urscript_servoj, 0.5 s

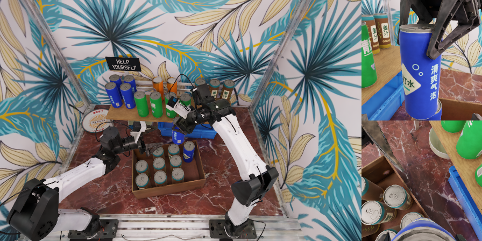R joints 26 100 117 -70 -25 -30, 346 -57 320, 29 61 -74, 90 -44 -1, 56. L joints -24 79 43 36 46 0, 312 29 279, 33 -94 -1, -94 -33 0, 86. Camera -98 -59 896, 63 -2 -78, 0 -100 2
servoj([0.4574, 1.7408, 2.0342, -1.2304, -0.4284, -0.5191]) # right
rq_move(103) # right
servoj([-0.4267, 1.3858, 0.7517, 0.6326, 0.7994, 0.0067]) # left
rq_move(21) # left

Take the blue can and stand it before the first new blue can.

servoj([0.4574, 1.7408, 2.0325, -1.2304, -0.4285, -0.5148]) # right
rq_move(136) # right
servoj([-0.5613, 1.5646, 0.9098, 0.6369, 0.6683, 0.0098]) # left
rq_move(20) # left
